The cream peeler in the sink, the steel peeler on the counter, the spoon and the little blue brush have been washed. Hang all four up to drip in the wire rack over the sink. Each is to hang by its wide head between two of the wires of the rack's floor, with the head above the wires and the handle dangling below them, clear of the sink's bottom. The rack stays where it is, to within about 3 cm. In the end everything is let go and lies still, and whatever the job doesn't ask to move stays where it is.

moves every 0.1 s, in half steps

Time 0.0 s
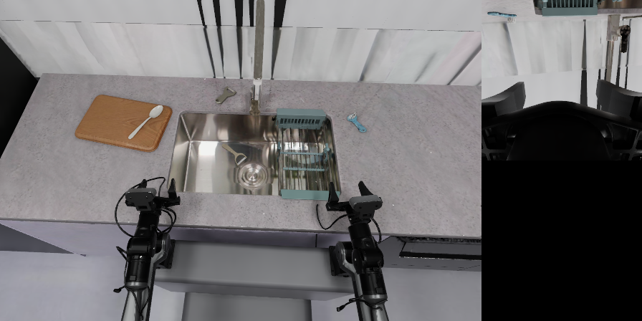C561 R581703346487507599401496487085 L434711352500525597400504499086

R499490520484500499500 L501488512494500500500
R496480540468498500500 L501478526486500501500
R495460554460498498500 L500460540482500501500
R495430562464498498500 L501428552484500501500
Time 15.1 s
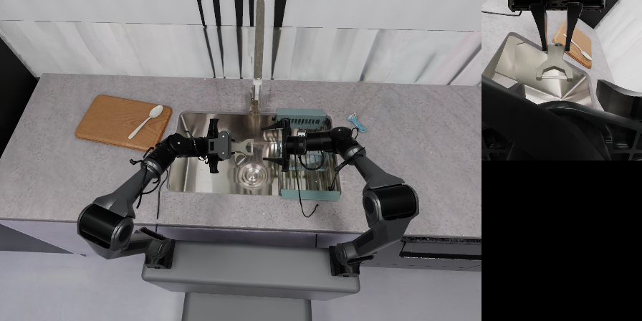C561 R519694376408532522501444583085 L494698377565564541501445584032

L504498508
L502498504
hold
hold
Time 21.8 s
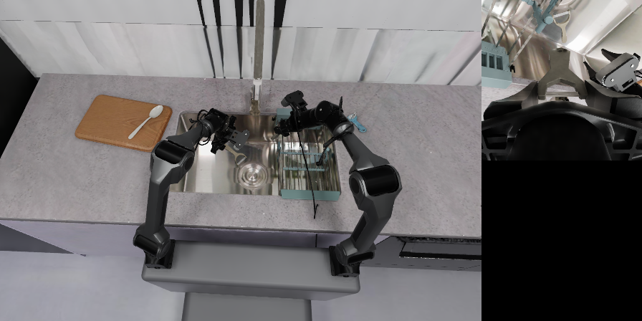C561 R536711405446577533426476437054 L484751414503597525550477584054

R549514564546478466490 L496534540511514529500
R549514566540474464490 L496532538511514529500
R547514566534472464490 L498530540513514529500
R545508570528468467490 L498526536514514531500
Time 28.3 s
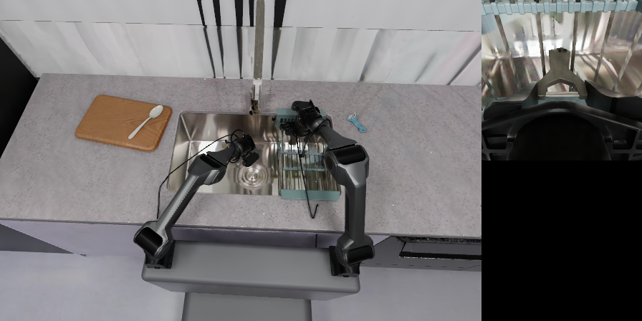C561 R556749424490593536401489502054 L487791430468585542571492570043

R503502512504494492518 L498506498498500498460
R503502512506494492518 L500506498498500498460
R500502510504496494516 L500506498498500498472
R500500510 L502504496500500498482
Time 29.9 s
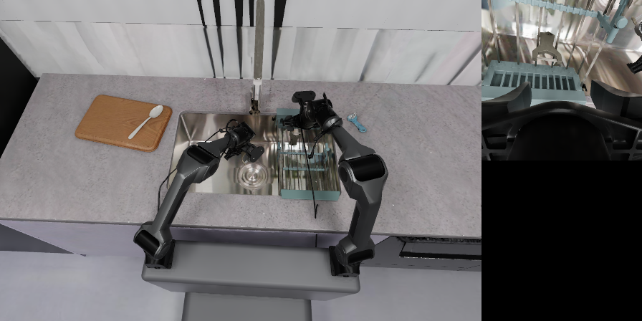C561 R553723415481590539403489479071 L495769415485595526565490575019

R467486438506470508500 L529450445479496477490
R461486434508466510500 L531448442475494473490
R465488444506472510500 L526454451479494477490
R459488442508470510508 L530452448477494475490
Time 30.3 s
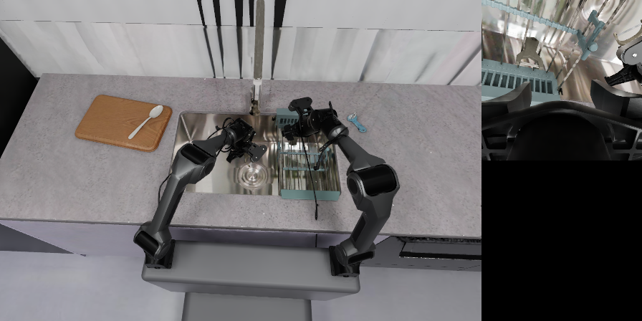C561 R549720405472588539408488462072 L499764408496599515562490578019

R457490434509468512508 L531452444477494471490
R463496442506472510500 L528458451479496475490
R459500438506472510500 L531456446477494471490
R457502432509470512500 L535454442474494469490
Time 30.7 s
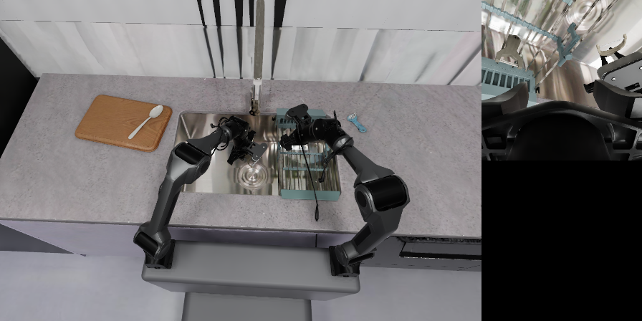C561 R544717395463584539417488446078 L503759401509600505558491581019

R463504442506474510500 L530460448477494473490
R457506440507470512507 L535458444475494471490
R453510436507468512507 L539456436472494467490
R459514448504476510500 L535460444475494471490
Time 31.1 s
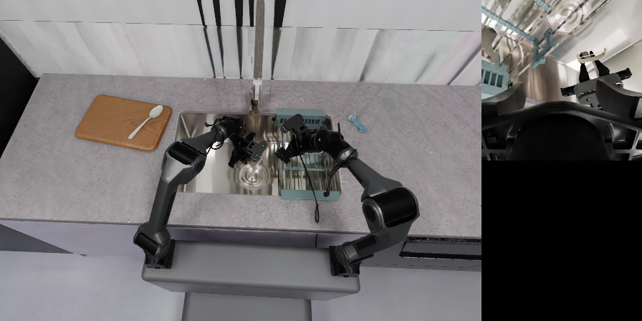C561 R538716385453581536428489431084 L506755394522597494554493584019

R456518452504476510500 L537458442475494471490
R456520456502478510500 L537460444475494471490
R456520456502476510500 L537460442475496471490
R466520468498484508500 L532466454479498477490
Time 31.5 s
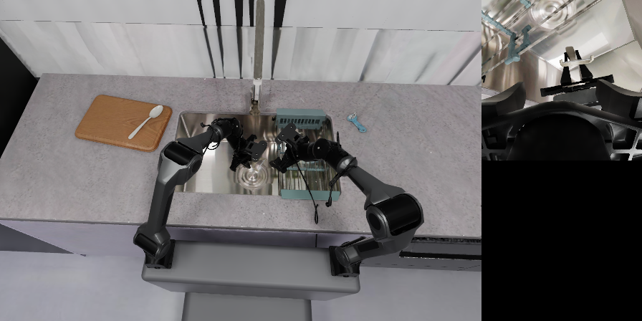C561 R532717378446577533440492421084 L509752388533594487550495586019

R471520473498488508500 L528466459481498479490
R473520475496490508500 L528466461481496481490
R473522473496490508500 L528466461481496481490
R475522475494492506500 L526468465483498481490
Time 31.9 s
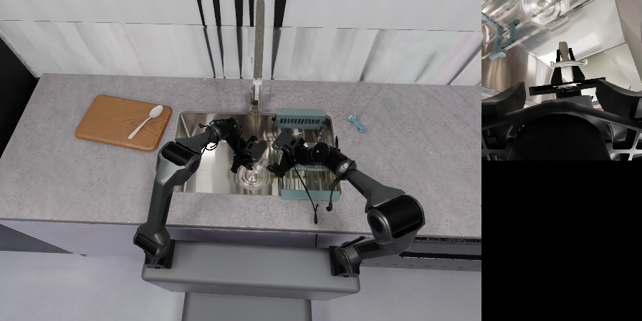C561 R529717375442575532446494416084 L511750385538591483549496587019

R479520477494494506500 L524468467483498481490
R479520479494494506500 L524470467483498483490
R481520479492494506500 L524468467483498483490
R479522479492494506500 L524468467483498483490
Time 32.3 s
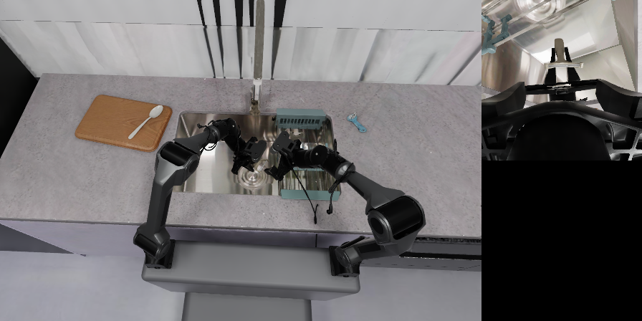C561 R527718373440574530451496413084 L512749383542588480547497588019

R483520481490496506500 L525470469485500485490
R487520485490500506500 L521474473487500487490
R491518488490502504500 L519476475487500489490
R491518488488502505500 L519476477489500489490
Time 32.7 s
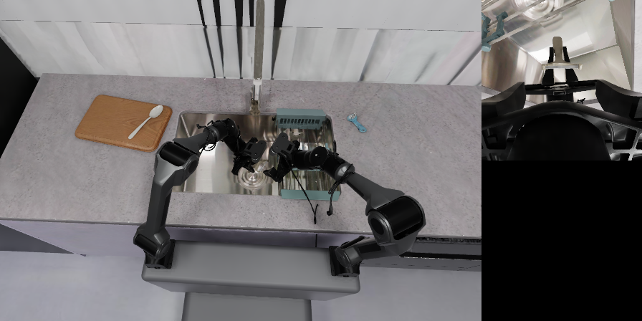C561 R526718372439574530452497412084 L513748382544587479547497588019

R491518488488502505500 L519476479489500489490
R494518490488502505500 L519476479490500490490
R494518490488502505500 L515480483490500492490
R496516492490502502500 L511488487494500494490
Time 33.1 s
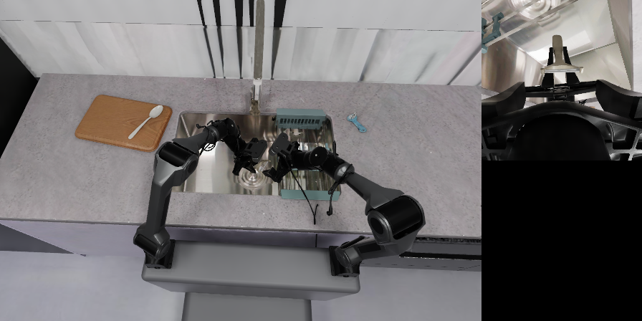C561 R526719372438573529451494413084 L514746380547585476547499588019

R498514492494500500500 L508492494
R498508494 L506496500
R498504496
hold
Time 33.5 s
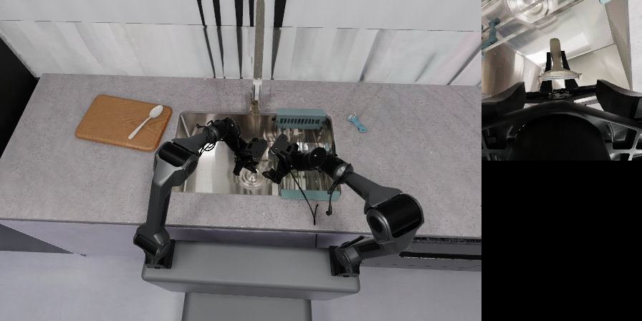C561 R525720371439574528451492413084 L515745379548584476547499589019

hold
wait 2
R488512507502500498500
R477524513504500496500
R473528519506502494500
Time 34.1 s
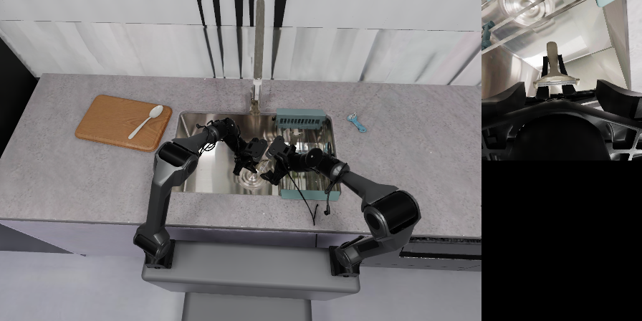C561 R523723371439575526452492413084 L515745379548584476547499588019

R475522525510502496500
R481512527510502498500
R483504527510502500500
R487500525510502500496
